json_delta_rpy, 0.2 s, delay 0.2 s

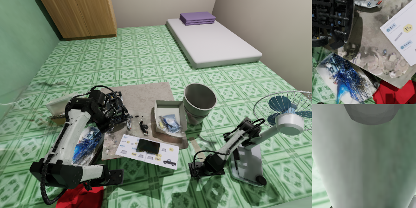R 172 -778 -75, -20 -95 -23, -98 21 0, 52. L 247 272 235, 20 -2 -98, -85 -51 -17, 93. Camera -117 8 849, 62 -4 -79, -8 -100 -1

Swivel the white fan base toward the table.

{"right": {"position": {"x": -9.9, "y": -4.0, "z": 5.4}, "rotation": {"roll": -0.8, "pitch": -0.2, "yaw": 4.2}, "grip": 0.12}, "left": {"grip": 1.00}}
